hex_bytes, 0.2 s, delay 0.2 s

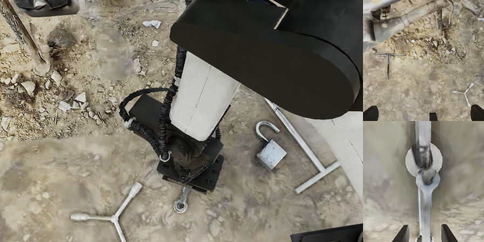R 35 664 190, 3 100 -2, 94 -3 -34, 33. L -364 189 220, -6 88 47, 99 0 13, 94. Camera 698, 3 90 43, 100 -3 0

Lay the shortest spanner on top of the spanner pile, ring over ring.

6E77F27B080280880AA40800800800800800800000
